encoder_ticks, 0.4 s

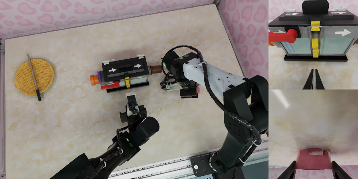R joints 15 117 75 -63 26 -55, 310 -300 26, -14 -48 -87, 96 -28 0, 62. L joints -63 117 51 29 -56 -32, 318 -17 65, 94 -2 -35, -3 -100 0, 3. Camera 156 3 767, 27 -6 -96, -21 -98 0
2218,3382,2902,1326,2341,1417,62,1332,3378,2630,2381,1412,1684,3

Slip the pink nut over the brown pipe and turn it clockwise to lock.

2218,3357,2918,1288,2338,1415,45,1332,3378,2630,2381,1412,1684,3
